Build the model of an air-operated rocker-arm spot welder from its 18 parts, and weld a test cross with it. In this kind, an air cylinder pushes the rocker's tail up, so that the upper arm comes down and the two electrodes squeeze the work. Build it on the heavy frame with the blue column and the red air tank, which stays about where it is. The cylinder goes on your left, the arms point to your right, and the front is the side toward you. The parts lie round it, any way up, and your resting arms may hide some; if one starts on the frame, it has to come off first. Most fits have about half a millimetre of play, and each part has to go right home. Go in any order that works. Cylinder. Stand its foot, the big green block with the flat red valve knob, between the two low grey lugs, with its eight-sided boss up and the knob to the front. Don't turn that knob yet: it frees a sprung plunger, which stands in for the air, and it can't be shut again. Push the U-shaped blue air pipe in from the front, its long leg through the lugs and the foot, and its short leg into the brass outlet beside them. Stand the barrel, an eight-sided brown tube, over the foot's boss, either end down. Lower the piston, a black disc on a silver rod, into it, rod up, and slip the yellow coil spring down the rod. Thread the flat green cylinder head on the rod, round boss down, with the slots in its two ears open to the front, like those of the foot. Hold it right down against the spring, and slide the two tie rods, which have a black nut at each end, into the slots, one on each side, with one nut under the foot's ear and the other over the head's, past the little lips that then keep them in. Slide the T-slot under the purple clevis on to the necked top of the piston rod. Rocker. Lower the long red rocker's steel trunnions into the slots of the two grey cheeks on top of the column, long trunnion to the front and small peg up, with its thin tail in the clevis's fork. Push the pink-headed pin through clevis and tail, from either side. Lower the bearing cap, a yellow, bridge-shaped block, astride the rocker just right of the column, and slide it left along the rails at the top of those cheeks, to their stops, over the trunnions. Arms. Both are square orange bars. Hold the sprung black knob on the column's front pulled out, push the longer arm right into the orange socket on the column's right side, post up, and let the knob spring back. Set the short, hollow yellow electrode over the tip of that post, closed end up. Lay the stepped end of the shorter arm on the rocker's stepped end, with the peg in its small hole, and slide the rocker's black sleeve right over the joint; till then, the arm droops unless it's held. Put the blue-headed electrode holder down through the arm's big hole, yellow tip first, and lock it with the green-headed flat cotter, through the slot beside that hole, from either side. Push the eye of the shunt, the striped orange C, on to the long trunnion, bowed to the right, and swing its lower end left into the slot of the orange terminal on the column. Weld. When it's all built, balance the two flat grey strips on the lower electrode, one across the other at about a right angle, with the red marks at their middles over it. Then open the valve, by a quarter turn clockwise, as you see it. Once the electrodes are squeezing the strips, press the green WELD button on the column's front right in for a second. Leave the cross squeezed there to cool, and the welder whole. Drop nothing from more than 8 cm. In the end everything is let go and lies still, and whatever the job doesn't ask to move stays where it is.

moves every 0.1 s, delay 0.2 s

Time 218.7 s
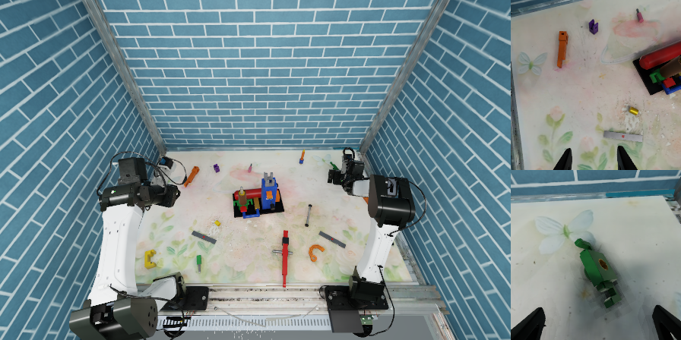C550 R604703418506559580600501492094 L427649353514579560597500477037

hold
hold
hold
hold
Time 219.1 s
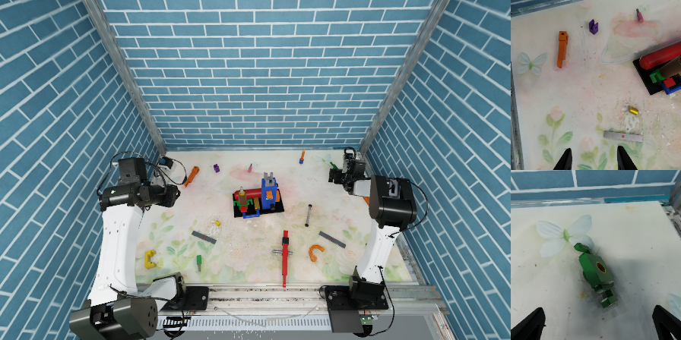C550 R604702418506559581600500492094 L427649353514579560597500477037

hold
R499501495498504501500
R499502490496508501500
R499502486494513501500
R500502484493516501500
R494499479493517501500
R490497474492517500500
R489495471492518499500
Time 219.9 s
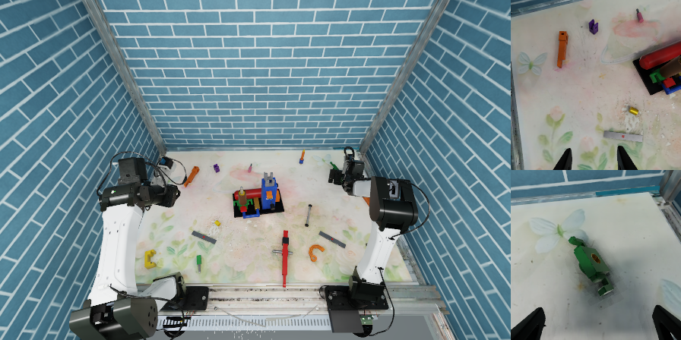C550 R603701414514562577598501482094 L427649353514579560597500477037

R490493471493518498500
R489493468493521499500
R487493465492523499500
R492499482491525501500
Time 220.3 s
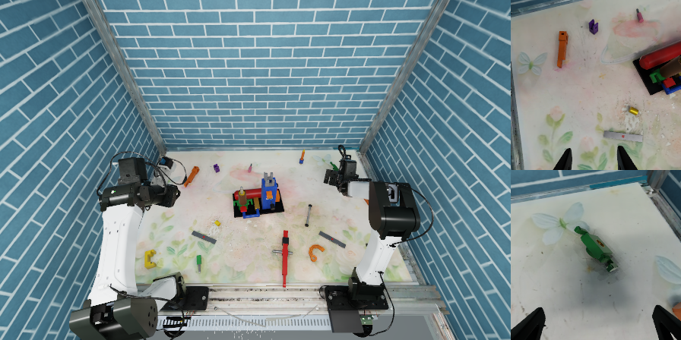C550 R598697408522565573596499472094 L427649353514579560597500477037

R499506500491527502500
R507509515492530502500
R509515518492531501500
R509521511491531499500
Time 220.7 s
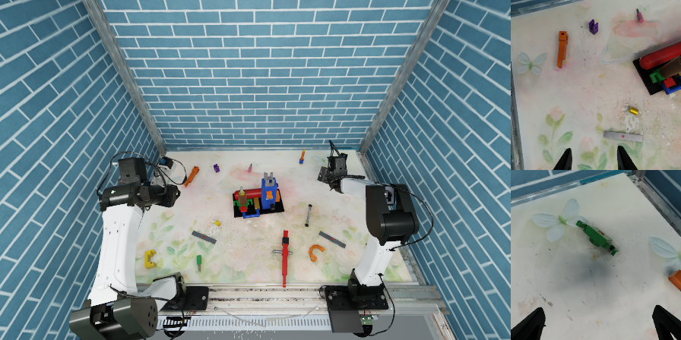C550 R593692409534568565588501452094 L427649353514579560597500477037

R505521507492531497500
R503518505494531495500
R504516503495531493500
R505514499496530491500
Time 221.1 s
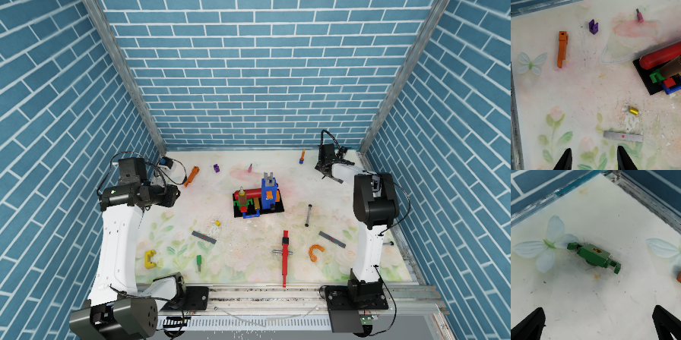C550 R593694417548571552572502431094 L427649353514579560597500477037

R505513496497530489500
R503512494499528487500
R501511494500525485500
R503510489499519486500
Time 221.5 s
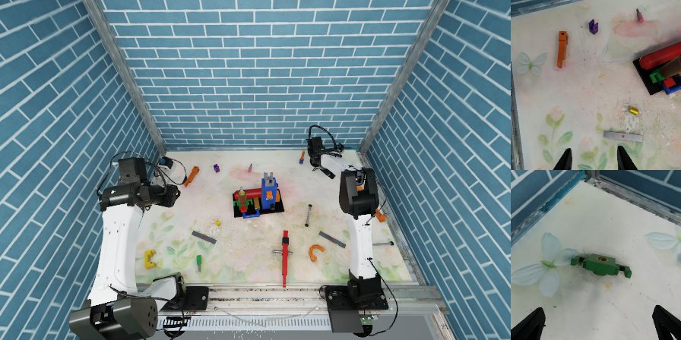C550 R592695423560568542555504416094 L427649353514579560597500477037

R506511488497513488500
R510512488496509490500
R509511494497506491500
R508513497497505492500
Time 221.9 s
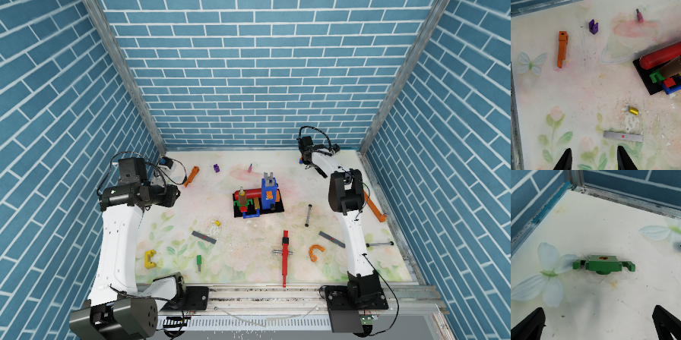C550 R590696425569563535542505409094 L427649353514579560597500477037

R507514498497504492500
R506515499497503492500
R507514497496503492500
R507512497497503493500
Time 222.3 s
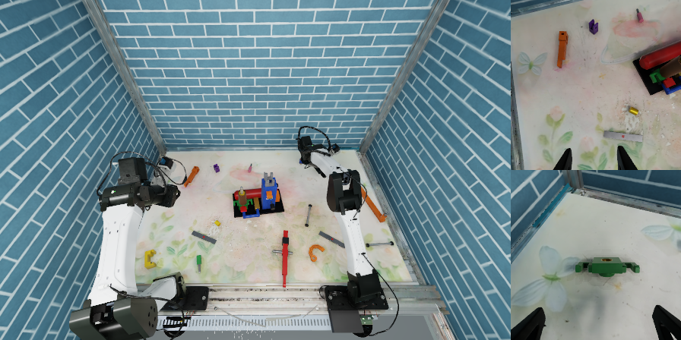C550 R590697426570562535540507408094 L427649353514579560597500477037

R507509496497503493500
R507509494496503493500
R507508494496503493500
R507509494496503493500
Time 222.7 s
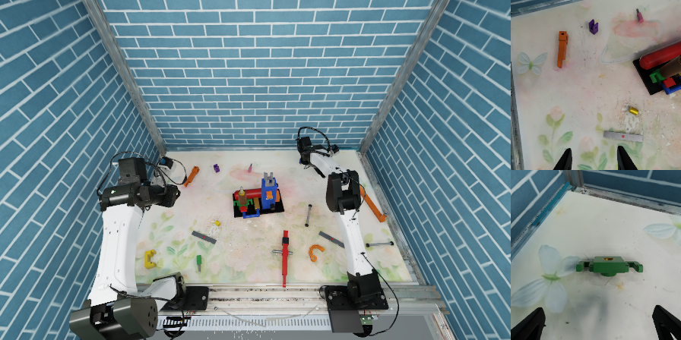C550 R590698427570562535540506408094 L427649353514579560597500477037

R506509492496503493500
R505506493496502495500
R502501496498501497500
R500497499
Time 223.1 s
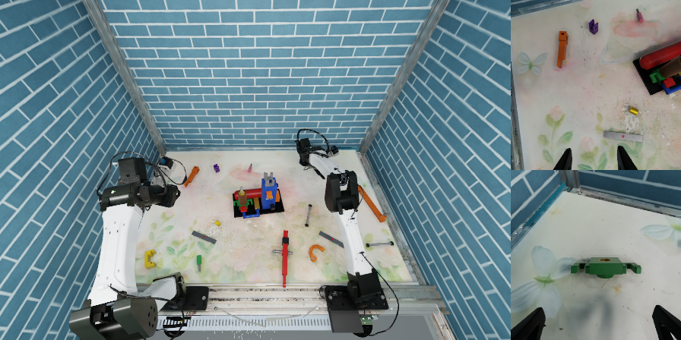C550 R591700426573560532538503408094 L427649353514579560597500477037

R499497500
hold
hold
hold
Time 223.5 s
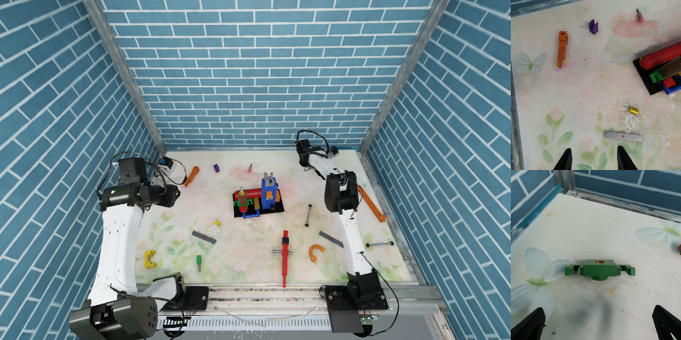C550 R592700425575559531537501407094 L427649353514579560597500477037

R505505502
R512511504499500501500
R517516506
R521520506498500502500
R517521504497499502500
R513522504497498503500
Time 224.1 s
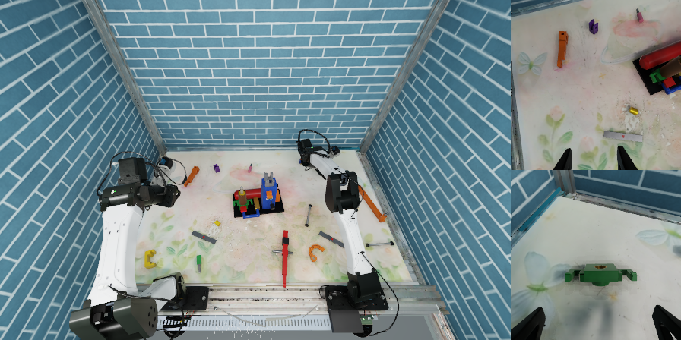C550 R594700426575558531536502407094 L427649353514579560597500477037

R508522505497497503500
R506521506498497503500
R503520505498497503500
R504520504498498504500
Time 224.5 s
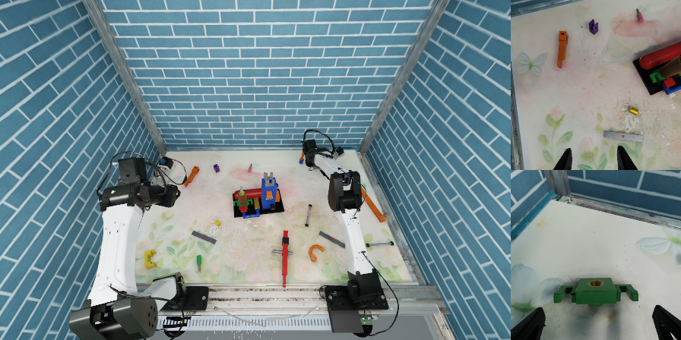C550 R600703427576558530535501406094 L427649353514579560597500477037

R504519504498498504500
R505519504498498504500
R505518505498498504500
R505516506499498504500
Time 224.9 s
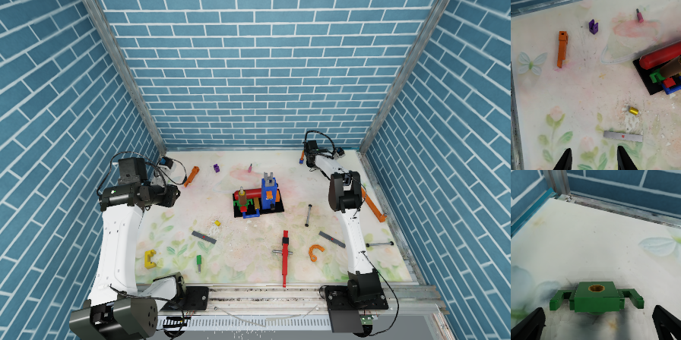C550 R601705428576558529535501406094 L427649353514579560597500477037

R502513506499497504500
R500510506500497504500
R499508505500497504500
R498508505500498504500
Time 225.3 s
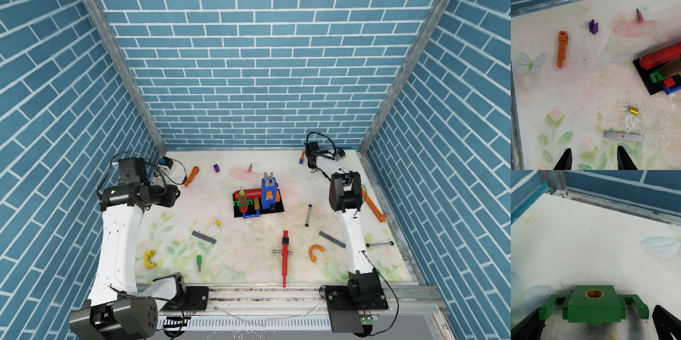C550 R603708428576558528535499406094 L427649353514579560597500477037

R499508503500498504500
R499508503499498504500
R499507503499498503500
R500506501
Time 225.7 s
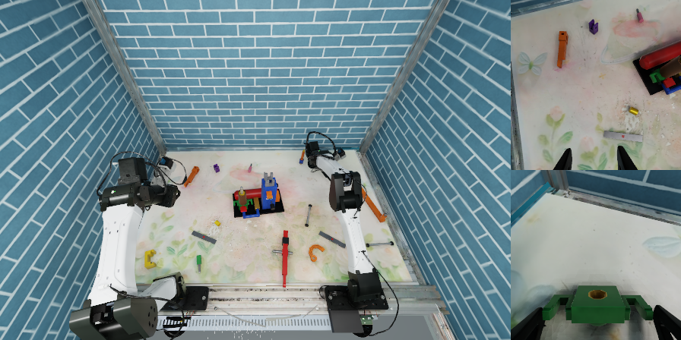C550 R603708429575559529536500407094 L427649353514579560597500477037

R499505501
R499504500
R499503500
R500501499
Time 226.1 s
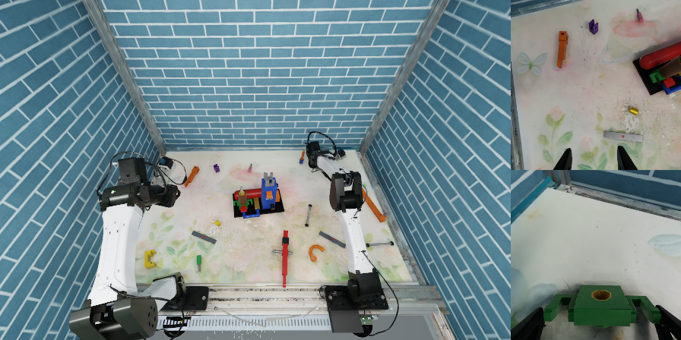C550 R603709429574561530537501407094 L427649353514579560597500477037

hold
hold
hold
R500499500501500500460
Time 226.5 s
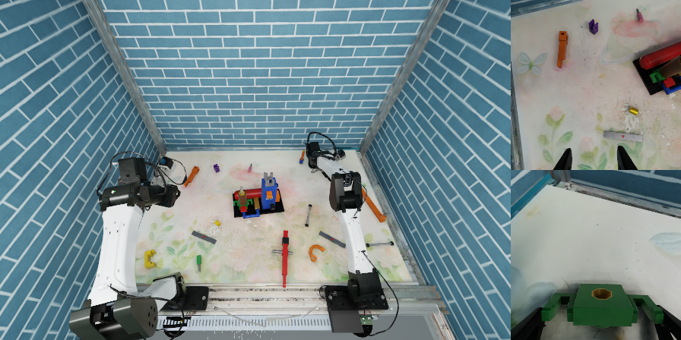C550 R603710429573561530537500407094 L427649353514579560597500477037

R500499500501500500460
R500499499500500500460
R499499499500500500460
R499499499499500500460
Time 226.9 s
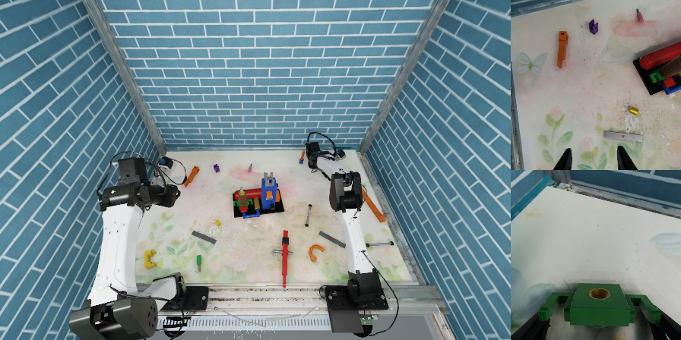C550 R603710430574560530537501407085 L427649353514579560597500477037

hold
hold
hold
hold
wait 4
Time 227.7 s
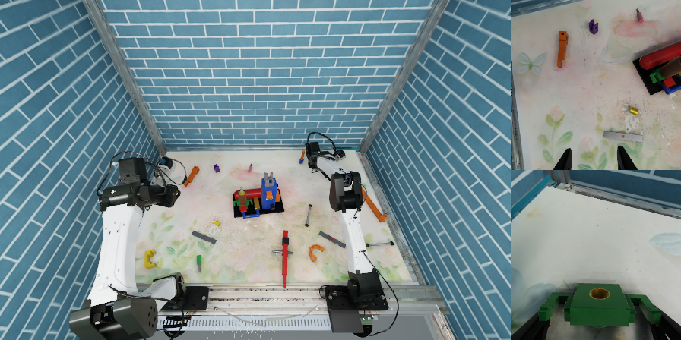C550 R603710429574560530537500407085 L427649353514579560597500477037

hold
R499499502
R499499502
R500499502
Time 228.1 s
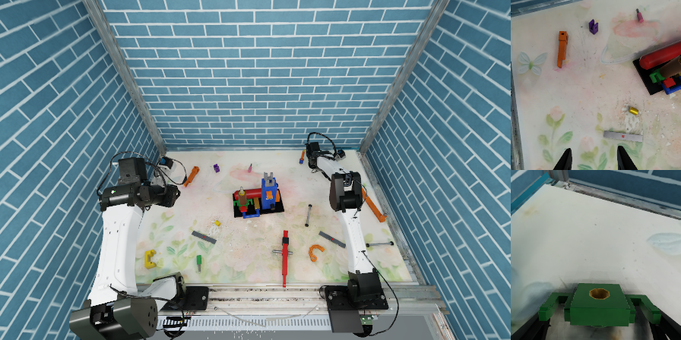C550 R603710429574561529537499407085 L427649353514579560597500477037

R501499502
R500499502
R500499502
R500499502
R501499502
R500499502
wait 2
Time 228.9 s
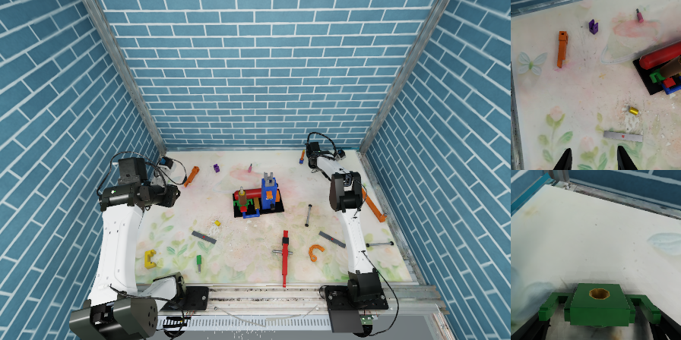C550 R603710429574561529537499407085 L427649353514579560597500477037

hold
R501496498499500499490
R501492495496499499490
R498478499498497499490
R495464503500496498490
R493460505502495498490
R490447506505494498490
